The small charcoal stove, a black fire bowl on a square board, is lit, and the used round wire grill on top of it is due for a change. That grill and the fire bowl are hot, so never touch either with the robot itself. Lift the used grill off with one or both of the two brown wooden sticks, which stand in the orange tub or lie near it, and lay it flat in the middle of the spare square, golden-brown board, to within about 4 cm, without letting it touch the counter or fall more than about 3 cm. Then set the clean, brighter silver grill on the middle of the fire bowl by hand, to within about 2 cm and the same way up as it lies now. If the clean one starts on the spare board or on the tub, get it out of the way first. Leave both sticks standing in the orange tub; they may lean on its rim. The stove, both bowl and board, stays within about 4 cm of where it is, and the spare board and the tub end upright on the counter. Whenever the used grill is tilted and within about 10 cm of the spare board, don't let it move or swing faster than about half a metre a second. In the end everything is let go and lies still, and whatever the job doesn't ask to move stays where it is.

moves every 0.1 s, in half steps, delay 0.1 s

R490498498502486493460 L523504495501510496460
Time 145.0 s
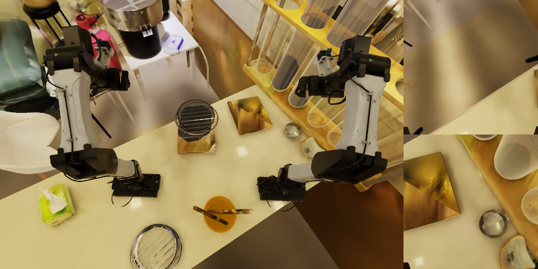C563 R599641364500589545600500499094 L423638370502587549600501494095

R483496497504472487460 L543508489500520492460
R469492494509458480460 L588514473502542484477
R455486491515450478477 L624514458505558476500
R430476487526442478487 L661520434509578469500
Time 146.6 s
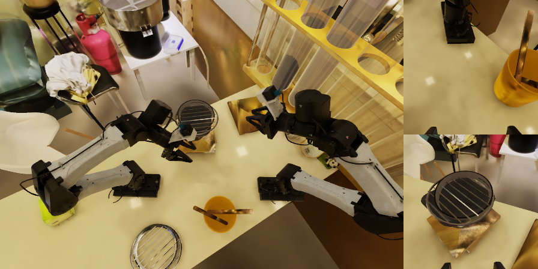C563 R538637334430549551561506579033 L494668305578547459464480409053

R489494491503496509500 L498552366495568469500
R492486497504498507500 L485538404493546484500
R494486500504500507500 L476536429489532497500
R496486501504500507500 L484512460492518500500
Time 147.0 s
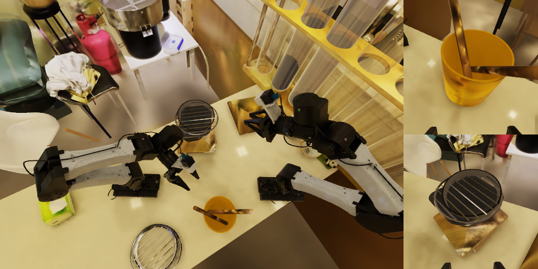C563 R537638333429549550560506580033 L493679288566542438440480423053

R496488501504500507500 L489498477492510497500
R496490501503500506500 L495488486493508496500
R499494501 L495490489493506496500
R499496501 L495490489492506497500
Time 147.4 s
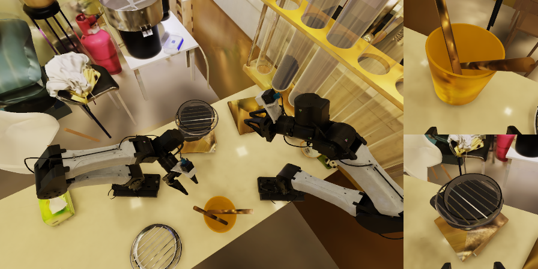C563 R537636333427546551560507580033 L492681285564542436437480425053

L495490489492506497500
L495490489493506498500
L496494493496504499500
L497496494
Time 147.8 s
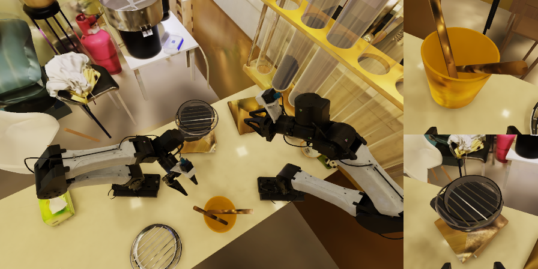C563 R537636333427546551560507580033 L491680284563539433435479427053

hold
hold
hold
hold
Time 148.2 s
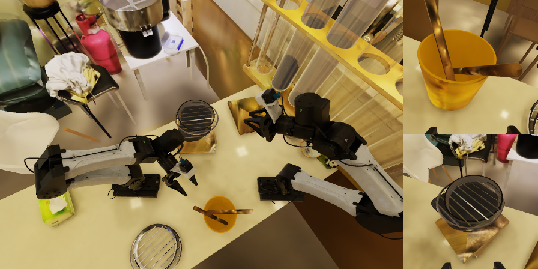C563 R537636333427546550559507580033 L491679284563538432435479427053

hold
R506518483493498490500 L503514509518494505500
R510534468489494480500 L507526516537488509500
R511546434484482469500 L510516516559484501500
R514548408482470461500 L515500516577482493500
R513538381487454457500 L520464512583482473500
